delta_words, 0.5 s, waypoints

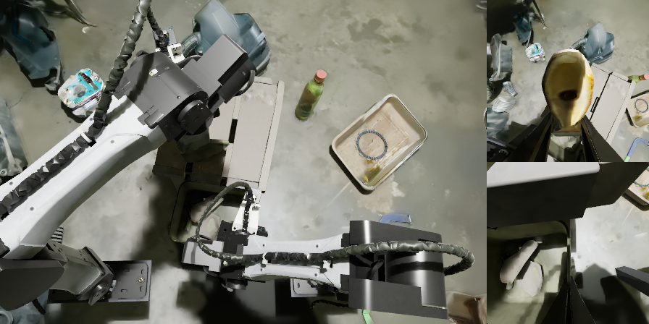R 49 766 113, 9 86 50, 97 3 -23, 3. L -79 521 300, -20 81 56, 94 0 33, 39. Camera 1020, 6 94 33, 100 -7 0

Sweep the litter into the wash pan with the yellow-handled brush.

R right 0 tipaway 0 close 3 L left 2 down 2 near 2 tipnear 1 tipleft 1 close 39
